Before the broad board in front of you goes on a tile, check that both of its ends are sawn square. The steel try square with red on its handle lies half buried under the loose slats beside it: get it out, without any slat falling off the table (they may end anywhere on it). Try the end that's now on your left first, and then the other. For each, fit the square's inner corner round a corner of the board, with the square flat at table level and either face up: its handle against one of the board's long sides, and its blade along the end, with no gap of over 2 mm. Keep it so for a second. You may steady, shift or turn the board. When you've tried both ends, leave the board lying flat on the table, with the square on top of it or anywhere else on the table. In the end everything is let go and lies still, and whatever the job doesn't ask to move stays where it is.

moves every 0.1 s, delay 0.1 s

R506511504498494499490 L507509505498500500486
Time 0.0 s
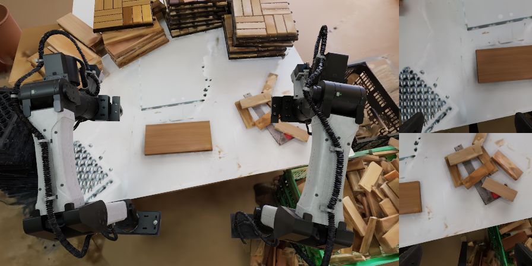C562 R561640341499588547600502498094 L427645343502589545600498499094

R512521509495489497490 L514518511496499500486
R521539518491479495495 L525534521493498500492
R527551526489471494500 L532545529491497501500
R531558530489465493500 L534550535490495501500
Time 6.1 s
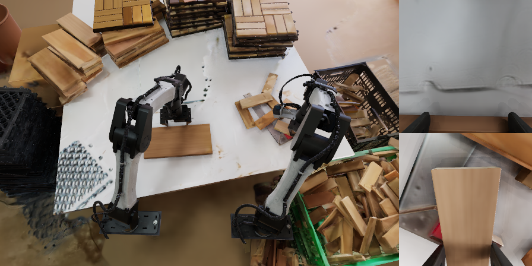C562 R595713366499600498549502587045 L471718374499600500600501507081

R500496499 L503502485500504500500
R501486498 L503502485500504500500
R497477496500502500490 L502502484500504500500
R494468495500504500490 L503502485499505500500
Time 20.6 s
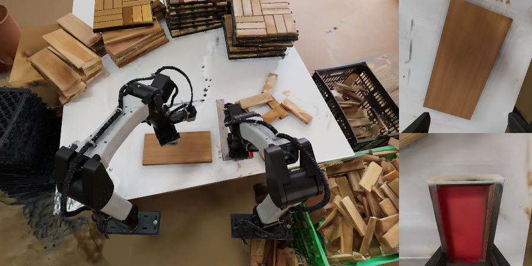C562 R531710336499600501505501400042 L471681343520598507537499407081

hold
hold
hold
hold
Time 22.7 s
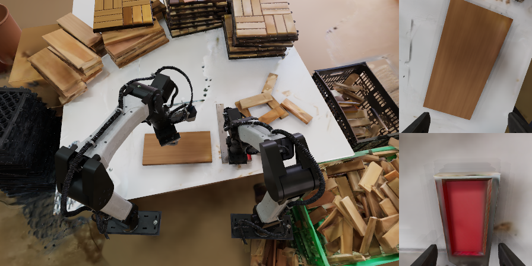C562 R530718336499600501505501400062 L471681343519598507537499407081

R501503497
R500501498
hold
R500489498
R500477499
R505463499500498500522
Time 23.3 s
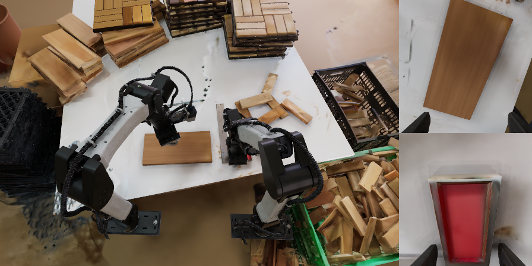C562 R531718336499600499505499400062 L471681343519598507537499407081

R509450499501496499522
R530447498502486498512
R551450494502477495500
R568456489501470492500
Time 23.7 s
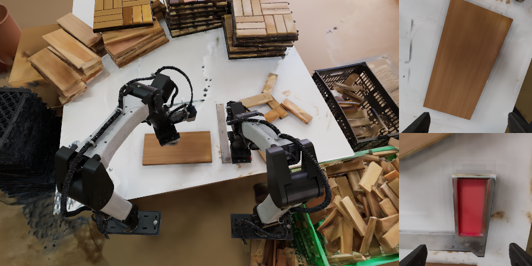C562 R534708338499600503510503401083 L471681343519598507537499407081

R571458487500463490500
R570457490501458490500 L511504498500502501500
R570456492502456490500 L522508497500503502500
R566456492504453490500 L540516494499506504500
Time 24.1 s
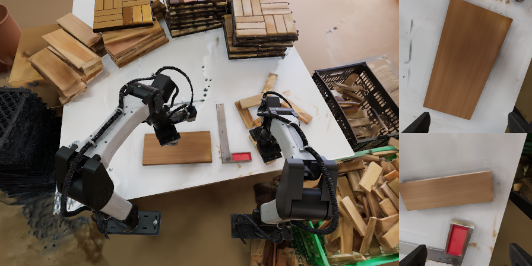C562 R558698336504600505535503406083 L472681342519598506535499407081

R562455493505449490500 L552520495500507505500
R547458495509445491500 L559521498501507505500
R534460498512443493500 L561519501503506505500
R518464501515441495500 L561518502503505504500
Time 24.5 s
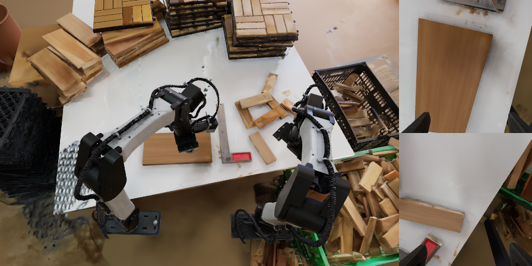C562 R579690334509599512569503427083 L488689338513599500524497403081

R510464506518441497500 L561519501503504505500
R505464509520441498500 L560519499502505505500
R504463511522441498500 L560520498502505505500
R502462510523441498500 L558520496501506506500
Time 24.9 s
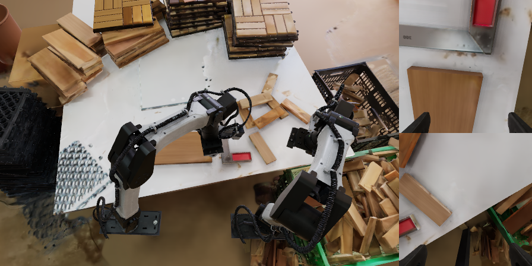C562 R586684333500597526595508469083 L509696338508600500514499401081

R501464509523442499500 L553520494500506507500
R499468508522442500500 L537519493499504508500
R498470507521442501500 L520517492498502508500
R494471506520447501500 L503515493498500508500
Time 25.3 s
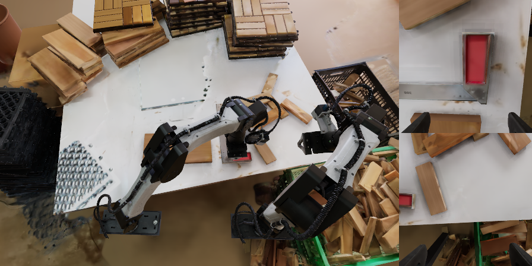C562 R592677334485592537598508520083 L529703338506600501505501400081

R492472505519453502500 L496514495498499506500
R487477503515467503500 L493515497499498505500
R485481502512479504500 L494518497499499504500
R485483501509489504500 L494518497499499504500
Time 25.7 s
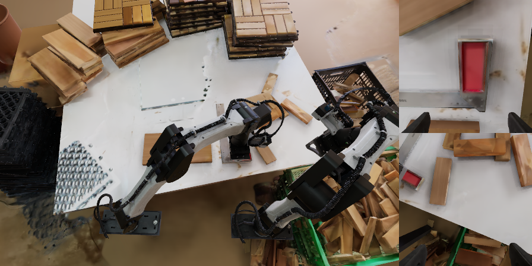C562 R594673335469587538581503559083 L530706337503600500505500400081

R488484502507494504500 L495515498499499503500
R490485503506497504500 L497511499
R491485503506498504500 L497510499
R493487503505499504500 L496510499499499503500
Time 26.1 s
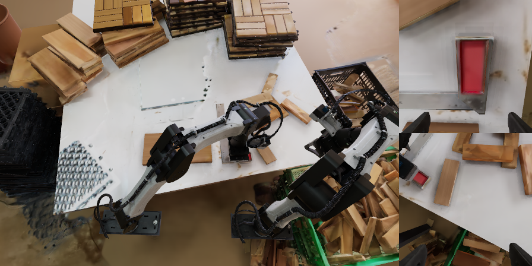C562 R592672335466586539578502563083 L530707337503600500505500400081

R495490502504499503500 L496510498499499503500
R497494501 L496509498499499503500
R498497501 L497507499
L499504500
